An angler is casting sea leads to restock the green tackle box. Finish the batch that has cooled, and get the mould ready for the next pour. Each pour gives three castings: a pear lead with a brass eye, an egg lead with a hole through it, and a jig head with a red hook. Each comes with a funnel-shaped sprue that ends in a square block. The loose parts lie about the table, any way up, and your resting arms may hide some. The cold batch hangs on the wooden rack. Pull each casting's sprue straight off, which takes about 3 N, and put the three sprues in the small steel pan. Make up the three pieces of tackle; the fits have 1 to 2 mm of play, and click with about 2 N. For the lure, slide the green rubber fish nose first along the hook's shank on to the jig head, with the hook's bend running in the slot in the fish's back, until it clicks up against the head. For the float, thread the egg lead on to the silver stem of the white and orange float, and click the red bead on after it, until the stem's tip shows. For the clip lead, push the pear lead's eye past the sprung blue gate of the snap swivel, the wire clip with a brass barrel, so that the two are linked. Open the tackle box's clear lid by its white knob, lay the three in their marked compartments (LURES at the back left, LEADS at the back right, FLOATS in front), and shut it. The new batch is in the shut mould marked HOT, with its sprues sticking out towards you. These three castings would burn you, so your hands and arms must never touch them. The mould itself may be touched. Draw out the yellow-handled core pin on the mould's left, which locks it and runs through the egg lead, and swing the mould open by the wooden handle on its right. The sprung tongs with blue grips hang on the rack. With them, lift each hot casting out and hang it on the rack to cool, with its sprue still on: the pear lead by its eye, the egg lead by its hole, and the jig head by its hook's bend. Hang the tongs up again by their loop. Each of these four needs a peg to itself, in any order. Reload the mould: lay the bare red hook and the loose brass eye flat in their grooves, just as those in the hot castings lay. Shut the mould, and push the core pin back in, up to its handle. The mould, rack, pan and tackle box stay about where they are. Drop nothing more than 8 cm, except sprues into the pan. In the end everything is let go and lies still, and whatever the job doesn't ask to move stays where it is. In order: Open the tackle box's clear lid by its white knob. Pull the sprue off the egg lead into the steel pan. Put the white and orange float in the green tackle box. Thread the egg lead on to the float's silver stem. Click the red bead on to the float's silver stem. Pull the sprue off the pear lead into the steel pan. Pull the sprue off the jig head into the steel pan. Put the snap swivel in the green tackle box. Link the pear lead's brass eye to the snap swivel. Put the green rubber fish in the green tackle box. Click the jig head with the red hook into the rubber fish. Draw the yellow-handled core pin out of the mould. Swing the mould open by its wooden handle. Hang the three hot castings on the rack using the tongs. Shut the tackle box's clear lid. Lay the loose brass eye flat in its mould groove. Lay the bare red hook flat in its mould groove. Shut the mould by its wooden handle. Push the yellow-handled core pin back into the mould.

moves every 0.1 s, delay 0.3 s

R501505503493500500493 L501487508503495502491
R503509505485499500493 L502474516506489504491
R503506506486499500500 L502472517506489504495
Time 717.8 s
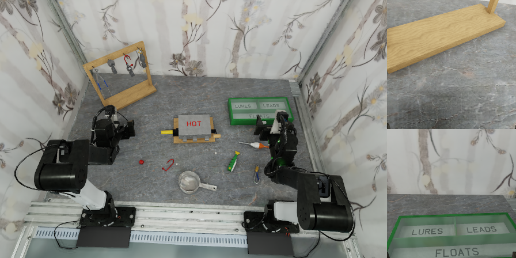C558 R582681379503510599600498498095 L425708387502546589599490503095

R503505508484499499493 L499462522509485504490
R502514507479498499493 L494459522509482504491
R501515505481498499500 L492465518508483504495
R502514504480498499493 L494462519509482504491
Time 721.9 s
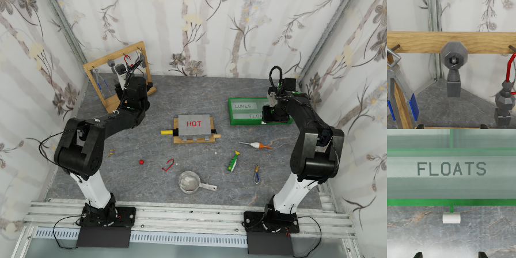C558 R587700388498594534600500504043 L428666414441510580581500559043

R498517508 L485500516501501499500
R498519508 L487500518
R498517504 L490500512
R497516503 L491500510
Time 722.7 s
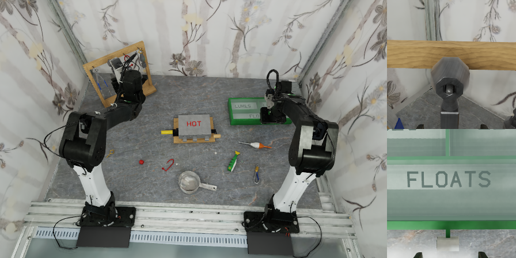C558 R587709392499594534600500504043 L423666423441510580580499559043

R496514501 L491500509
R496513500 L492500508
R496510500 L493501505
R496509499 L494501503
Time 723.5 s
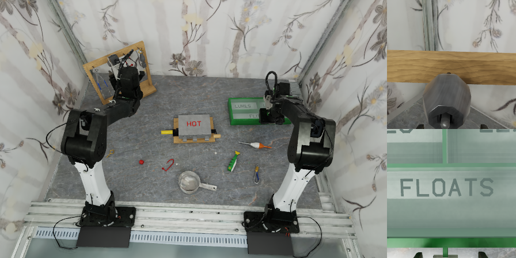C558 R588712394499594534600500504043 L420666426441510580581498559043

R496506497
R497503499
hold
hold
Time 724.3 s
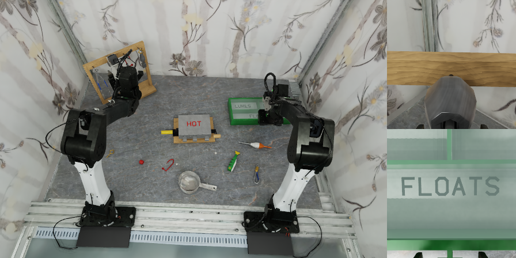C558 R587714394498594534600500504043 L419667427442510581581499559043

R500500499499500500460 L499499500501500500460
R500500499499500500480 L499499500501500500480
R500500499499500500481 L500499499501500500486
R500500500499500500481 L500499500501500500486
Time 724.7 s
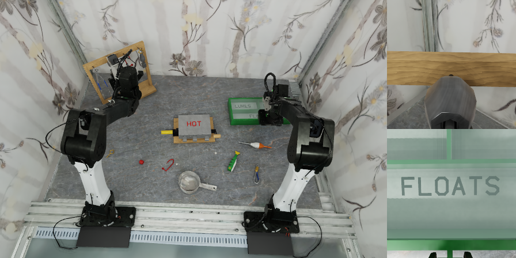C558 R587714394498594534600500504020 L419667427442510581581499559018

R500500499499500500481 L500499500501500500486
hold
hold
hold
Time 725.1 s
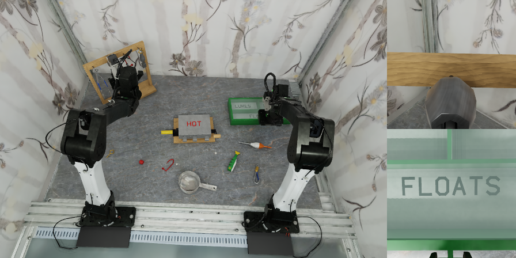C558 R587714394498594534600501504020 L419666427442510581581498559015

hold
hold
hold
hold
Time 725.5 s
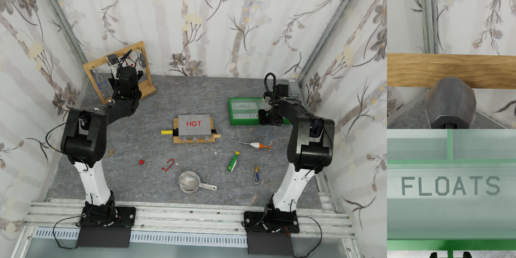C558 R587714394498594534600501504020 L419666427442510581581498559015

R501486500503500500490 L501509498
R501472501506500501490 L503517498
R501460504509500501490 L505523497
R501447507512500501490 L506528496
R500443511514500501490 L515529484495501501490
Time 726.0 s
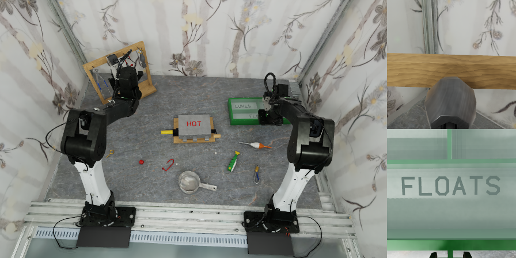C558 R587714394498594534600501504020 L419666427442509581581497559015

R500444515514500501490 L522524473494501501490
R500450516514500501490 L530509466497502500490
R499452520514500501490 L533496464499506500490
R499450523516500501490 L530488463501509499490
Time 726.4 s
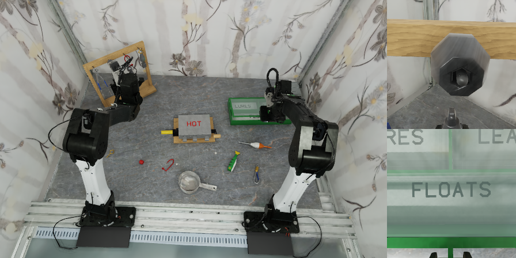C558 R587706394498592538600500504020 L420675425442511581581499558015

R498447527517500501490 L528490463500511498490
R498446532519500501490 L529497465498513498490
R498445536520500501490 L533502467496515498490
R497446539521500501490 L534505467495516499490
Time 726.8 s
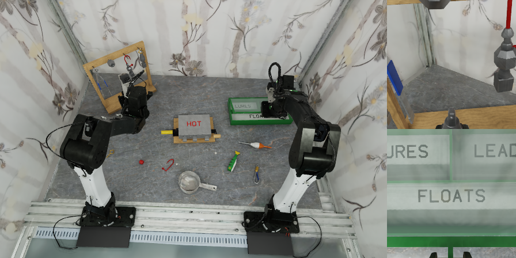C558 R587700396498591540600500504020 L430680413449515584586505551015

R497449542522500501490 L534508467494516499490
R497455543521500501490 L533509466493516499490
R497462542518500501490 L534510465493516499490
R497467542517499501490 L533510465492516499490
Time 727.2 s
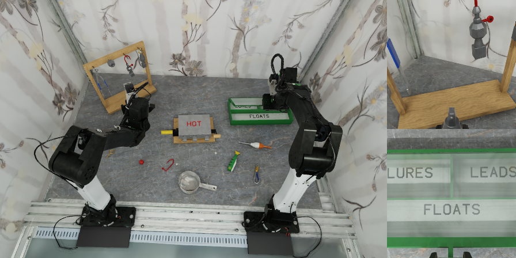C558 R586691402498588547600500504020 L438682402461519590592507538015

R497471543517499501490 L533512464492516499490
R497475542516499501490 L532513464492516499490
R497479542516500501490 L531515463491515499490
R497482542515500501490 L531515463491515500490
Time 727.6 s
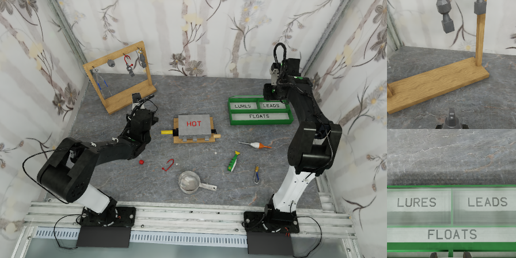C558 R586683410498583556600500504020 L448685391476525594597509522015

R497486540514500501490 L530515463491515500490
R497489539512499501490 L529516462491515500490
R497493537512499501490 L528517462491515500490
R497495536511499500490 L528517462490515500490
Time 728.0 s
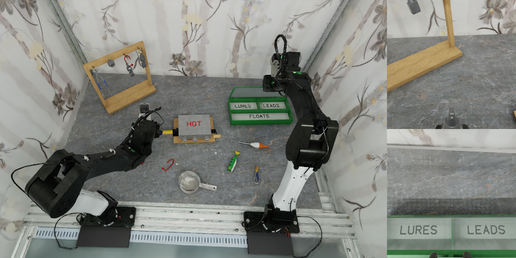C558 R586678421497576565600500504020 L458688380492532595599511504015

R498498534511500500490 L528517461490514500490
R497500534510499500490 L528517461490514500490
R497501533510499500490 L527518460490514500490
R498501524507499500490 L525519461490514501490
